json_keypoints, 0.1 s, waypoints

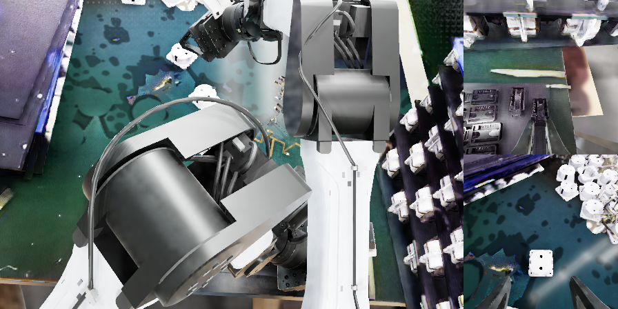R 584 -57 88, 43 57 -70, 78 -62 -2, 64. L 174 -249 27, -11 -76 -64, -99 12 4, 14. Camera -1 8 699, 48 -16 -86, -8 -99 13
{"right": {"points": [531.7, -125.3, 172.7, 550.6, -31.3, 89.2, 616.5, -83.6, 87.7]}, "left": {"points": [187.6, -157.5, 104.3, 156.8, -246.5, 27.9, 191.0, -250.6, 26.7]}}

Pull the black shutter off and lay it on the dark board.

{"right": {"points": [532.0, -125.2, 173.0, 550.8, -31.4, 89.4, 616.3, -83.5, 87.6]}, "left": {"points": [188.3, -162.1, 105.6, 166.1, -254.1, 31.2, 186.0, -256.5, 30.8]}}
